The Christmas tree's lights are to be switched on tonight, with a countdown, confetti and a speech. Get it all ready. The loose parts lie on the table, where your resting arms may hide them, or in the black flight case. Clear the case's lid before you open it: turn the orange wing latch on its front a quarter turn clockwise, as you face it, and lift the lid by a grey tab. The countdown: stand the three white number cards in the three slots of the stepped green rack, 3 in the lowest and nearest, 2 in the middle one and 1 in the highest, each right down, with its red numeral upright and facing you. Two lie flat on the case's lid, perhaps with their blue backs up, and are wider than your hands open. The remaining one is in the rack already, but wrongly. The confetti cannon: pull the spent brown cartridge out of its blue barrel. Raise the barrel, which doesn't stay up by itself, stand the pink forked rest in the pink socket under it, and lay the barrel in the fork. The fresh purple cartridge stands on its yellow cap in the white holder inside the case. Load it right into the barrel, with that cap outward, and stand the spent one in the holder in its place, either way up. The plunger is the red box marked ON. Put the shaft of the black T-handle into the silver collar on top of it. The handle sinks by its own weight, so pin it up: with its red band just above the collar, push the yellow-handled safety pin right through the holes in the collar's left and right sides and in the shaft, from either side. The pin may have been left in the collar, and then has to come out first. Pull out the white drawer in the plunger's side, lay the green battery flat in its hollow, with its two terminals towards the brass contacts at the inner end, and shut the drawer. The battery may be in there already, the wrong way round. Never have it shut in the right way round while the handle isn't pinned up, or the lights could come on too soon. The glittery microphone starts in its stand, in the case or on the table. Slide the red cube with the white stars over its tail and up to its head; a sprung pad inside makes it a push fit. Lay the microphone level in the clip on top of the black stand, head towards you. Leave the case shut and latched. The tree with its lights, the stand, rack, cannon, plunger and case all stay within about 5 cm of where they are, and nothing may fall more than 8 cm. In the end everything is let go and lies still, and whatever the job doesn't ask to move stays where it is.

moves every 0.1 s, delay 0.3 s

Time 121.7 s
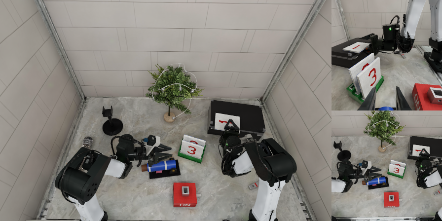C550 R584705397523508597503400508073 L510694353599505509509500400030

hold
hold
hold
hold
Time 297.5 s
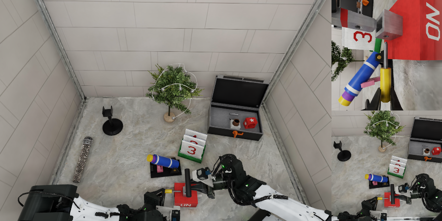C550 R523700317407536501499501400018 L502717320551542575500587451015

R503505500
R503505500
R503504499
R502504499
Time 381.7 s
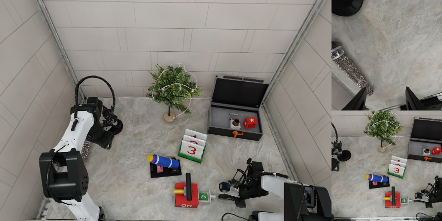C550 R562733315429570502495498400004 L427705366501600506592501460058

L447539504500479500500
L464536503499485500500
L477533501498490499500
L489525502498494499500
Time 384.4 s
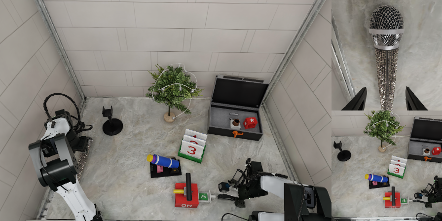C550 R561733315428570501496498400004 L399725368499600506600501497058

R496500504 L501515498499501500500
R497501503501501499500 L502514498
R496501503 L502512497
R496501503 L503510495
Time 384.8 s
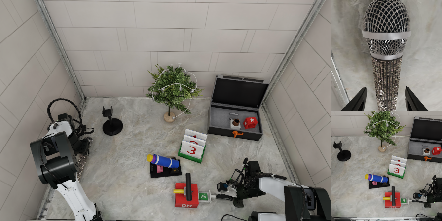C550 R559733315428570501497498400004 L399731368499600506600501497058

R495501504 L503508496
R494501504 L503507496
R493501504 L503506495
R493501504 L504506495
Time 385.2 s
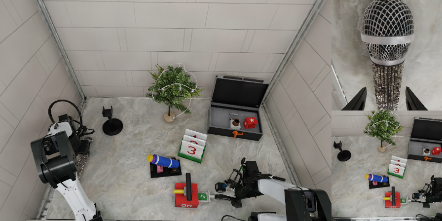C550 R558733315428570501497498400004 L399732368499600506600501497058

R493501505 L503506496
R493501505501503499500 L502504498
R493501506501503498500 L501502499
R494502506501503498500
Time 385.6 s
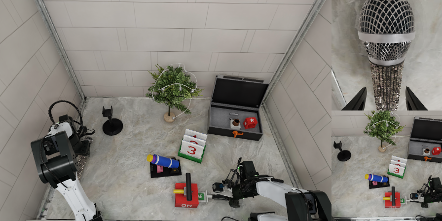C550 R555733314428569500498498400004 L399733367499600505600501497058

R494502507501503498500
R494502507501503498500
R494502507502502498500
R494502507502502498500
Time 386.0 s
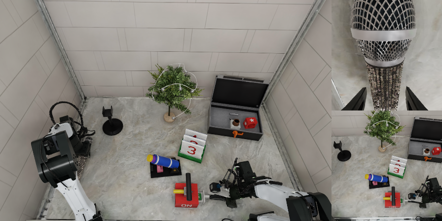C550 R552733314428569500497497400004 L400734367500600504600501496058

R494502508503502498500
R494501507503502498500
R495501507503502498500
R496501508503502498500
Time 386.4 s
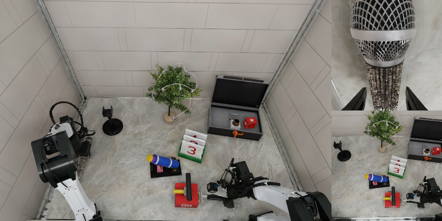C550 R549733314428569499498496400004 L400734367500600504600501496058

R497502508503502498500
R497502508503502498500
R497502508503502498500
R497502508503502498500
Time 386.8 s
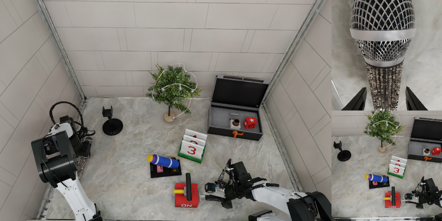C550 R547733313428569498498496400004 L400734367500600504600501496058

R497502508503502498500
R497502508503502498500
R497502507503502498500
R497502506503502499500
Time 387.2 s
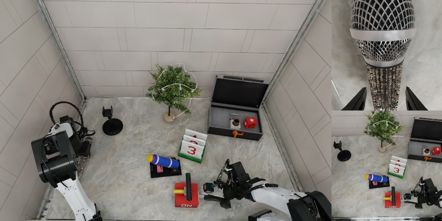C550 R546733313428569498498496400004 L400734367500600504600501496058

R498502506503502499500
R498501507503501499500
R499500509503501499500
R500500509503502499500
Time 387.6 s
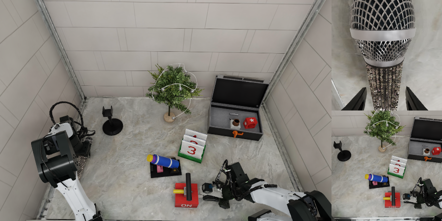C550 R545733313428570498498495400004 L400734367500600504600501496058

R500500509503502499500
R500500509503502499500
R500501508503501499500
R500500508503501499500
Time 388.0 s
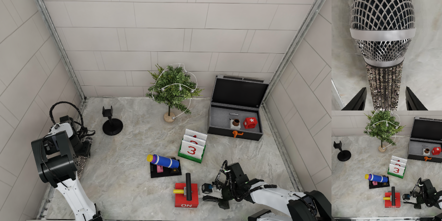C550 R545733313428570498498495400004 L400734367500600504600501496058

R500500508503501499500
R500498507503501499500
R499498506
R499497504
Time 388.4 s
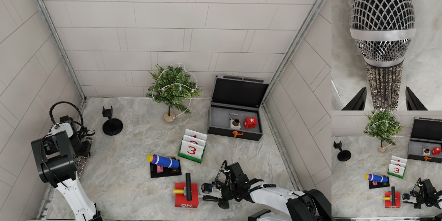C550 R545734314429570499497496400003 L400734367500600504600501496058

R499498501
R499498499
R499498499
R499498499
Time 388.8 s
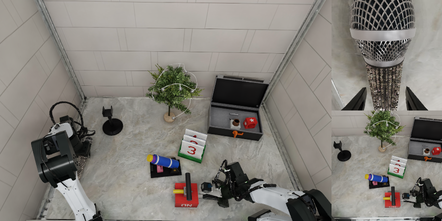C550 R545734315430571501496498400003 L400734367500600504600501496058

R499498499
R499499499
R499499499
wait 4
L500499500500500500460
L500499500500500500460
L500500500500500500477
